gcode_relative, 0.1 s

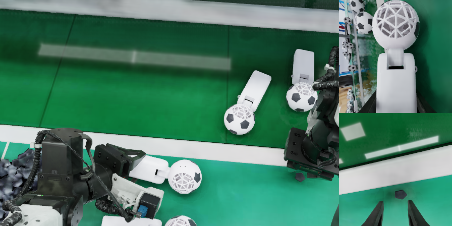R 287 -233 30, 0 2 -100, -23 -97 -2, 34. L 258 85 47, 59 -55 -59, -60 18 -78, 44. Camera -20 -5 709, 52 5 -85, 10 -100 0

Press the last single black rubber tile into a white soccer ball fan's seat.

T1 G91 G1 X-0.4 Y0.1 Z0.1 A0.0 B0.0 C0.0 S34.2
T2 G91 G1 X0.0 Y0.0 Z0.0 A0.0 B0.0 C0.0 S0.0
